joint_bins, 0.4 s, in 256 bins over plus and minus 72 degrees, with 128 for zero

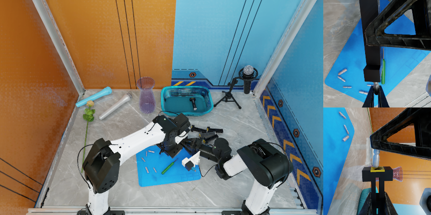R joints 26 104 23 74 -36 -92, 307 -49 108, 47 88 -11, 8 7 99, 16. L joints -49 108 92 -66 0 -3, 254 12 115, 10 -11 -99, -72 -69 0, 7. Camera -132 55 900, 64 0 -77, 0 -100 1

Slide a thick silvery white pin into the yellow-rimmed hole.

131 128 128 129 129 128 0 128 128 128 128 128 128 0
